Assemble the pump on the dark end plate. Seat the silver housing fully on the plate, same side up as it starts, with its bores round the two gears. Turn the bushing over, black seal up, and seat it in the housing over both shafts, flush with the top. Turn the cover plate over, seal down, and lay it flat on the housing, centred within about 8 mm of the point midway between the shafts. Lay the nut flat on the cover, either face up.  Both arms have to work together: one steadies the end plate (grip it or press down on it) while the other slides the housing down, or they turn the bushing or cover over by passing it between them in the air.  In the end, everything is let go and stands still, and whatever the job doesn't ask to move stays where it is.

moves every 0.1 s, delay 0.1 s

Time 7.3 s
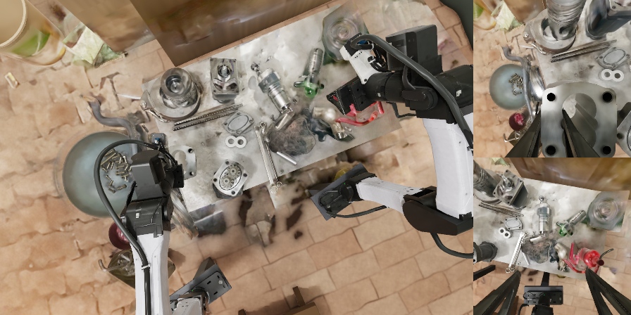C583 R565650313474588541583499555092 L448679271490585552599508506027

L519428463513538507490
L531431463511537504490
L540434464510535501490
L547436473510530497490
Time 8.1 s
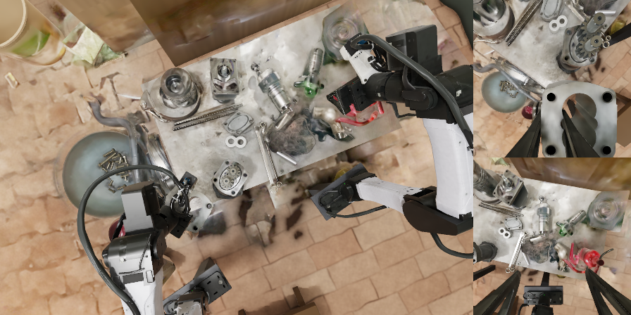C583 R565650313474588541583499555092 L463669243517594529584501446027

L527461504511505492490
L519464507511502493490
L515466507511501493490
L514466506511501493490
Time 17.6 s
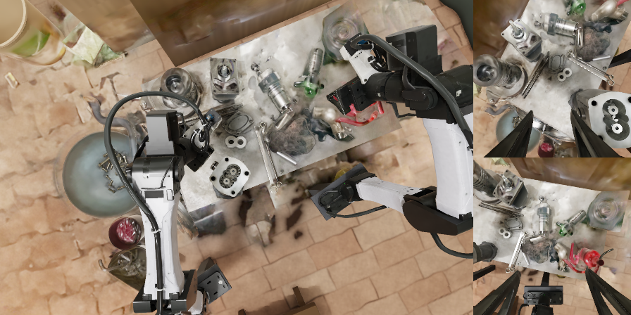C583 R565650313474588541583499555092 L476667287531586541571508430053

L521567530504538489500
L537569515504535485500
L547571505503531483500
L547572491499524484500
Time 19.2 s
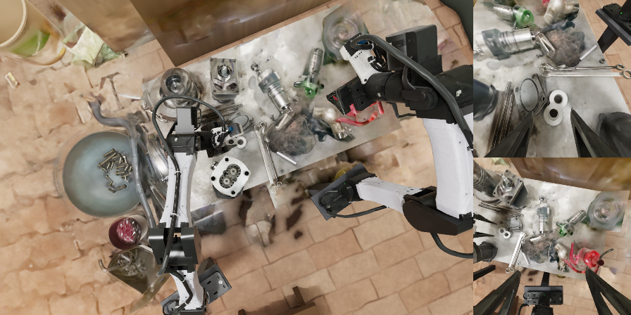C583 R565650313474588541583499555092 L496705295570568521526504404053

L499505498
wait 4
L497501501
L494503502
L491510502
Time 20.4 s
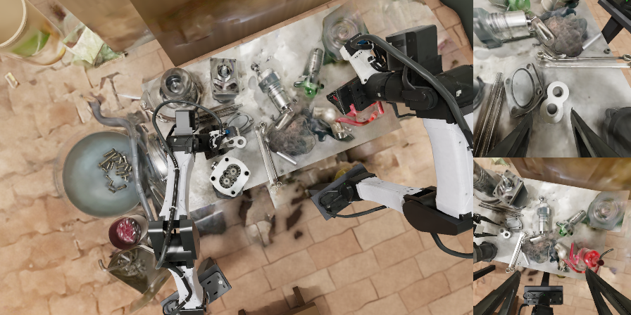C583 R565650313474588541583499555092 L494714294570569519526501403053

L504518501
L503512501
L502508500
L502506499
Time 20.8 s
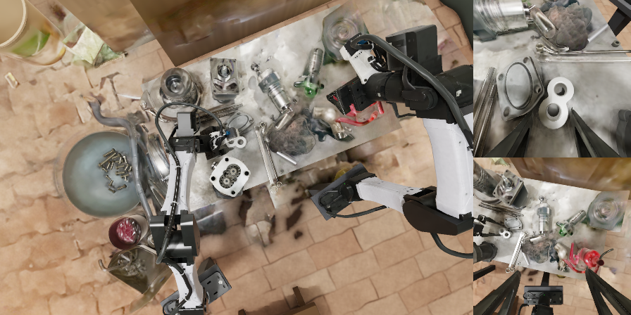C583 R565650313474588541583499555092 L494719294570569520526501403053

L502505500
L502504500
L502504500
L502503500
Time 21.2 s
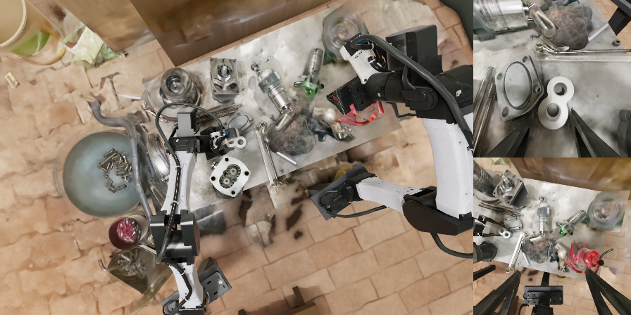C583 R565650313474588541583499555092 L494719294570569519526501403053

L502503500
L502501500
hold
hold
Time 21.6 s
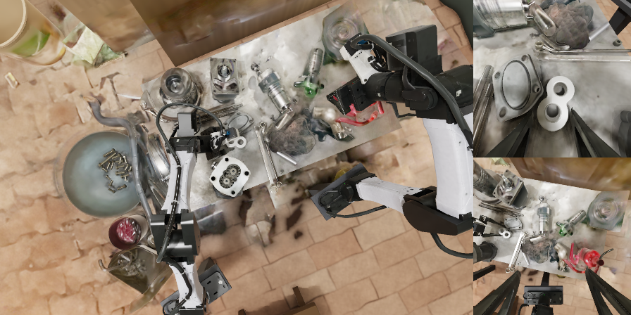C583 R565650313474588541583499555092 L494720294570569519526500404053

hold
hold
hold
R496499497499502502500 L499500501500501500460
R493497494498503505500 L499500501500501500460
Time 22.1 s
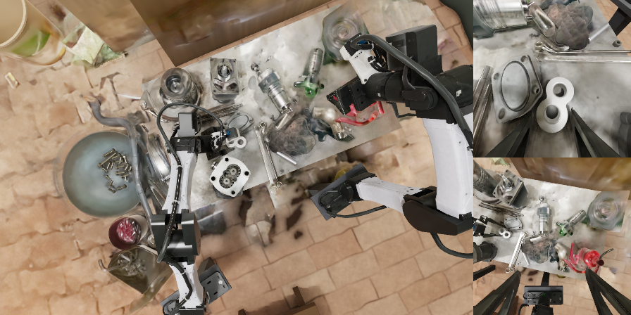C583 R565650313474588541583499555092 L494720294570569519526499404053

R481491485492509512500 L499500501500501501460
R469486475487513519500 L499500501500500501460
R457478468479518526500 L499499501500500501460
R452474466472521530500
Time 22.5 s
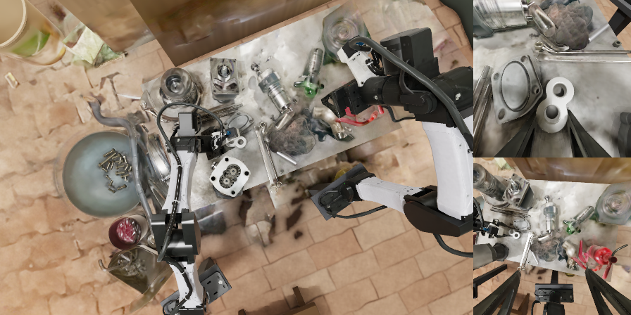C583 R560648308468588535586511549092 L494720294570569518526499404041

R449473466466522531500 L499494501
R447474465462522531500 L499489501
R447473464458521530500 L499475501
R447472462455520529500 L500461502
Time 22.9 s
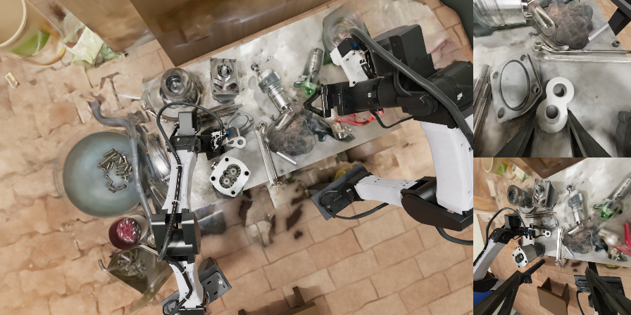C583 R545641299449584517585547523092 L494720294569570517527497404041

R447470461453519527500 L500445505505500499490
R445468461453518525500 L500432507507500498490
R444469462453516520500 L497419509509497495490
R445474461452514515500 L494408512511494493490
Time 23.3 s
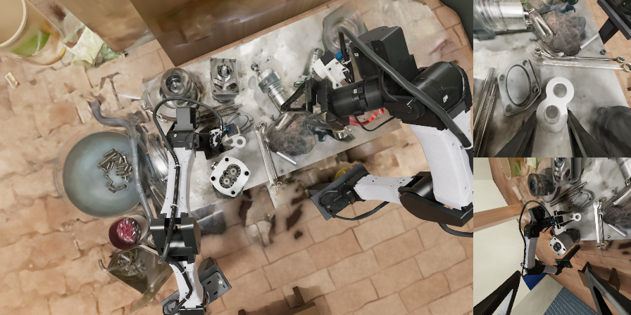C583 R527632289428569496569571486092 L494711293569571514527493404041

R453485468459510508500 L492399510511488485490
R462496474465508502500 L489390508511483478490
R477504484475505497500 L489392502509479470490
R486507491483504497500 L494403491504479464490
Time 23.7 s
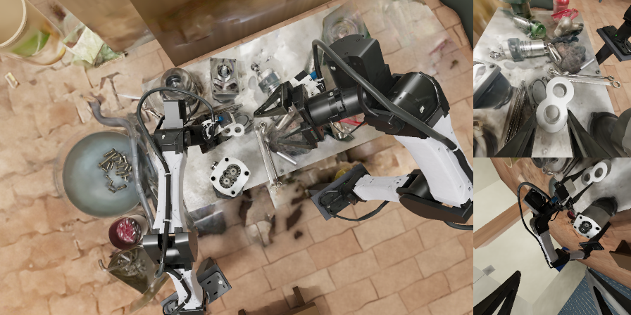C583 R513625280419556482558571460092 L492693298572565525535498406041

R493505495490502498500 L501423482497482461490
R496503495494501499500 L505437476491485461490
R497502495495500499500 L507448474488488462490
R497502495496499499500 L506452473487489463490
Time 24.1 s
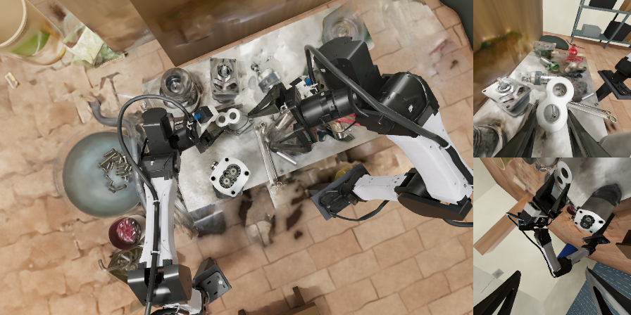C583 R510627279420556479558564449092 L489670300580532550554496416041

R497502496497499500500 L505454473487489463490
R497502496 L504457474486489463490
R498502497 L504458474485487459490
R499502498 L504458475485485456490
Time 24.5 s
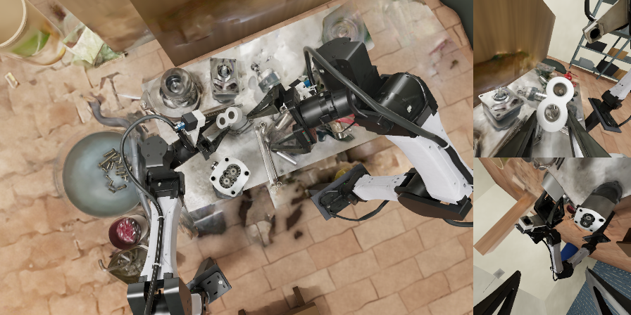C583 R510627279420555477558563448092 L490659295580505559559477422041

R499501499 L507457475484483450490
L506455476485480446490
L504454475486478443490
L500453474488475442490
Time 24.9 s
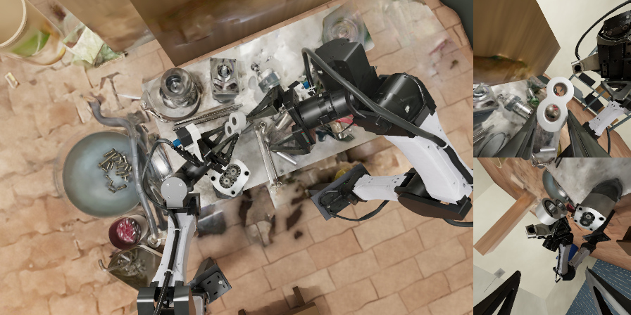C583 R510627278420555476558562448092 L496652288570483569553449433041

L498456472490474443490
L495459469491472443490
L490468471493474450490
L484475473495476457490
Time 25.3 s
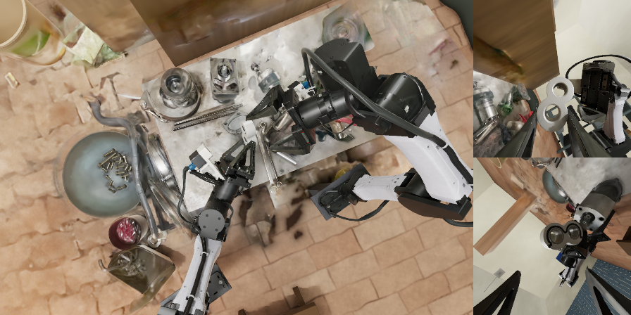C583 R510627278420555476558562448092 L507644279539466586527415454041

L476481481497481469490
L474484486500486479490
L476483488502490487490
L483484488503494491490
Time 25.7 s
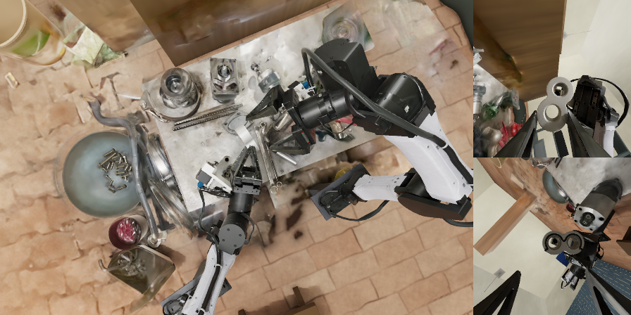C583 R510627278420555476558562448092 L506643276516465592511408463041

L488483487504497494490
L490483487504498495490
L492483487505499496490
L494484489504499496490
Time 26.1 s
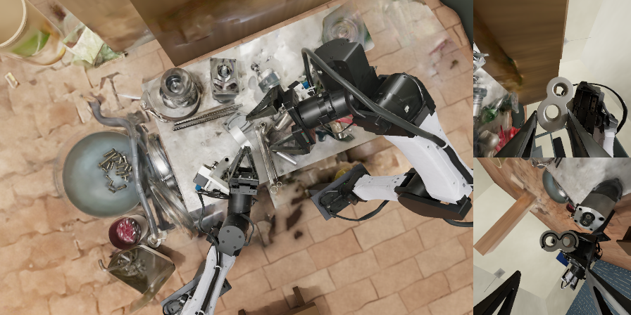C583 R510627278420555476558562448092 L503642275509465593509407464041

L497491493502500498490
L499498497
hold
L500502501
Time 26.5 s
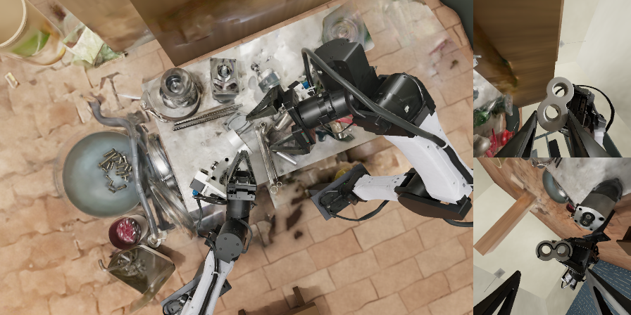C583 R510627278420555476558562448092 L502638273508461592506408461041

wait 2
R498502499
R496503498
R490508496499501499500
R486511494499502498500
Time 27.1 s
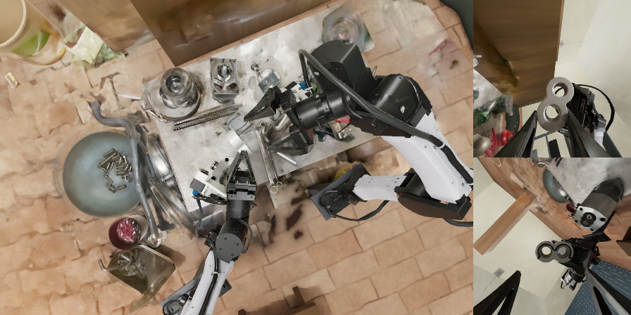C583 R509628278420555476559563449092 L502638273508462592506408461041

R484514494498503498500
R483515495498504498500
R488512497498504498500
R492508498499504498500
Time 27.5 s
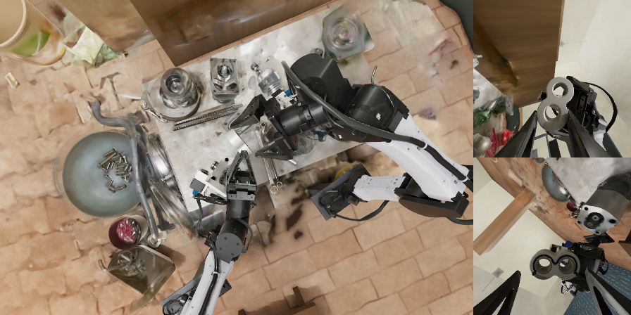C583 R501633275420555474559562449092 L502639273508462592506408461041

R496504501500504498500
R499502502500503499500
R500501503
R501500503
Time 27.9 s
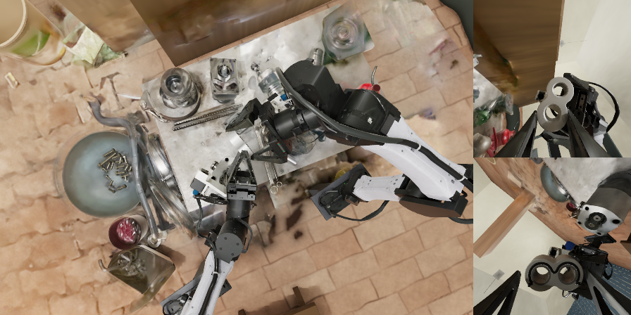C583 R499634274420555475559561447092 L502639273508462592506408461041

R501500502
R501500502
R501500502
R501499502
R501498501
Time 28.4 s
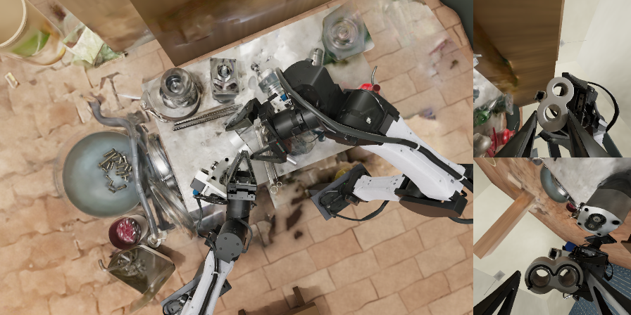C583 R499635275420556476559561446092 L502639273509462592506408461041

R501498500
R501498500
R501498500
R501498499
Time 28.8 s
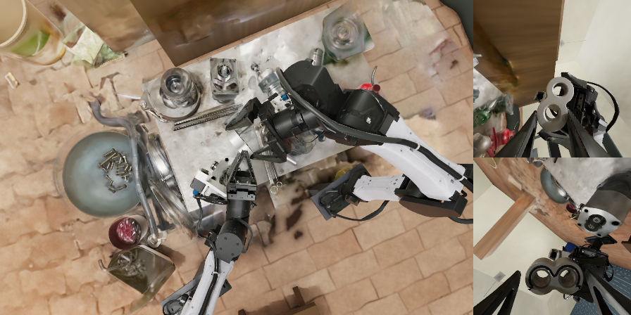C583 R499635275420556476558561446092 L502639273509462592506408461041

R501498499
R501498499
hold
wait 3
R500500500500500500460
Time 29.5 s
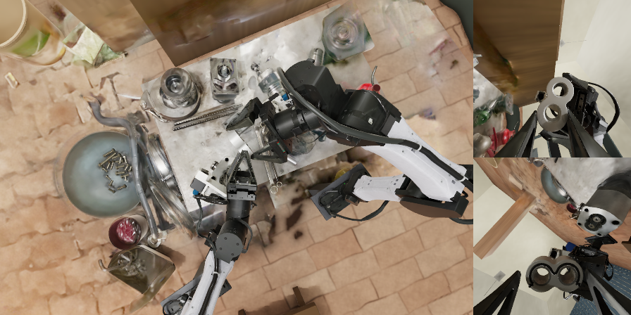C583 R500634275420556477558561446092 L502639273509462592506408461041

R500500500500500500460
R499499501500500500460
R500499501500500500460
R499499501501500500460
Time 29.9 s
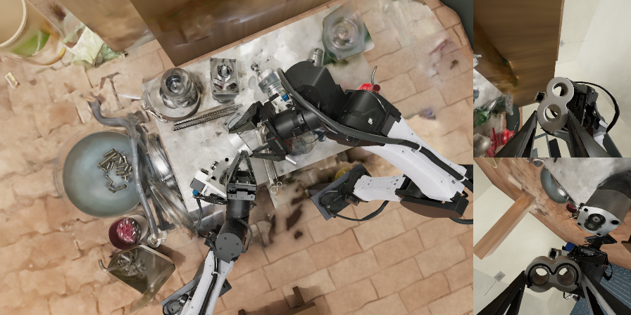C583 R500635275420556476558561446075 L502638273508462592506408461041

hold
L500501500500500500522
L500501500500500500522
R500499502 L500501499500500500519
R501498502
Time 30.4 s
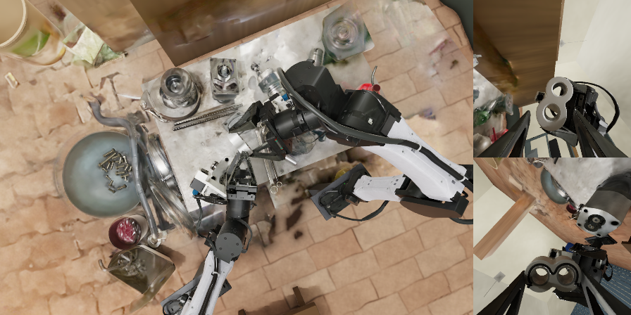C583 R500635275420556477558561446075 L502638273508462592506408461061

R504495502 L499503494
R508493502 L499505488
R508497497508494499490 L490504476
R508501493514489498490 L482500466502501500500
